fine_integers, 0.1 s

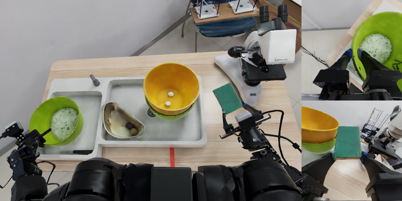R 279 -210 204, 94 28 -21, 34 -89 30, 55. L 202 557 128, 58 41 -70, 61 -79 3, 13. Camera -4 10 864, 43 9 -90, 2 -100 -9
27900,-20950,20384,23240,7245,19697,5495,20196,55728,12796,-25640,-8907,-10835,1321

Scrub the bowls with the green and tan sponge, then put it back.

27902,-20922,20398,23242,7249,19697,1338,20285,55842,13240,-25578,-8948,-10950,3904
